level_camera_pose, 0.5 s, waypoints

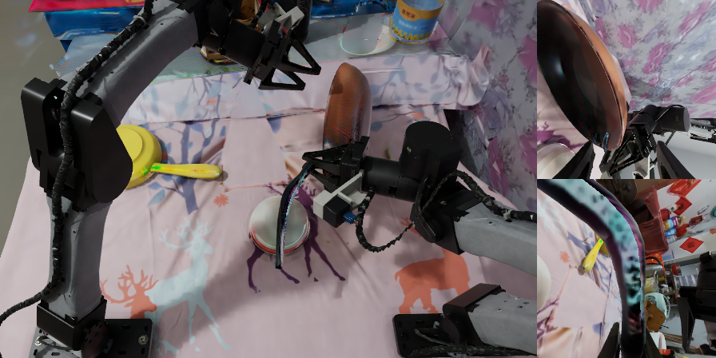R 68 535 330, -91 21 36, -7 -93 35, 18. L 60 461 449, 89 39 -22, 33 -90 -29, 56. Camera 722, 0 87 49, 100 0 0
R517634333409521536493407535018 L515615362589539478533410471056

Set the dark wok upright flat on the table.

R517633333409520537493406534000 L517617363590538478532409474054
